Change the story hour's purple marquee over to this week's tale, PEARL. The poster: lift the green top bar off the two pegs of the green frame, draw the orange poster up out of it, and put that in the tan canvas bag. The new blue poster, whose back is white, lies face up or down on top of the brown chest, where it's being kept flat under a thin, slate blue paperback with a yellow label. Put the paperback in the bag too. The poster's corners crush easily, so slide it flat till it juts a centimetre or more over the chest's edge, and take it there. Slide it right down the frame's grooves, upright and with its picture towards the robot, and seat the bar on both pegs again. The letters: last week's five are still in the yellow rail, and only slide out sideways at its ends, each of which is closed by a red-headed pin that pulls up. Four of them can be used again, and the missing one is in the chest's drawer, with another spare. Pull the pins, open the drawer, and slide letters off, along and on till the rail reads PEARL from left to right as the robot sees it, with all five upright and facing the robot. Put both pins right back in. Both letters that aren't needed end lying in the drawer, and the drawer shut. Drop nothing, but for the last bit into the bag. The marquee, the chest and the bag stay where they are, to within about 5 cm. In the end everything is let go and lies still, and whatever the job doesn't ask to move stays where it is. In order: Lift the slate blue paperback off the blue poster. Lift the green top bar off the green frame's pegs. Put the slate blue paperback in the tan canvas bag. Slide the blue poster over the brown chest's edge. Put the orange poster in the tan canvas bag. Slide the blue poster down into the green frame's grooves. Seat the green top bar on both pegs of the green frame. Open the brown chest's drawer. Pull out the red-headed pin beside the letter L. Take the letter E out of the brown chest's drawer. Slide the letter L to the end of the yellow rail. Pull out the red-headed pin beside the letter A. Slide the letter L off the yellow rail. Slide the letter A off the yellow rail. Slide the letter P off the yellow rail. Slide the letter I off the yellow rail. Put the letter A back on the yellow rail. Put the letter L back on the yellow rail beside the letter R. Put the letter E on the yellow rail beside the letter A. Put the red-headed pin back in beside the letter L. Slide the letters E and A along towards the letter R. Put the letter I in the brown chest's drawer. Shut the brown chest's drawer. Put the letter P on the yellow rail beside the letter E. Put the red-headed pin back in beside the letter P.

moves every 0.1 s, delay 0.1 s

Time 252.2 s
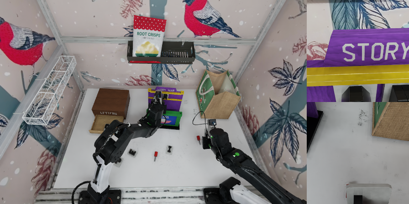C551 R575691357500559581599490508006 L510681409508514599600501492031

R489466551528506506494
R489462551527506506494
R492462540524505506494
R490465541522504506494
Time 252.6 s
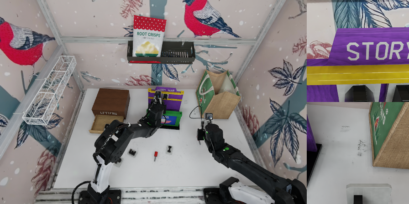C551 R572688370502545589600491502006 L509681409507514599600501493031

R488465545522504506494
R488470543519504505494
R486469545519503505494
R485467547519503505494
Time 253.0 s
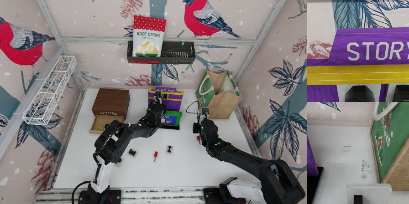C551 R568687380504535594600493498006 L509681409507514599600500493031

R484468551518503505494
R480472550517503505494
R480474544516503505494
R481476537515502504494
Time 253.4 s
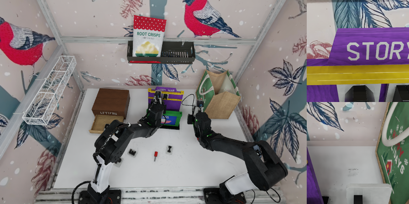C551 R562684394505526596600495496006 L509681409507514599600500493031

R481479529512502504494
R481482522510501504494
R480484518508501504494
R484488513507500503494
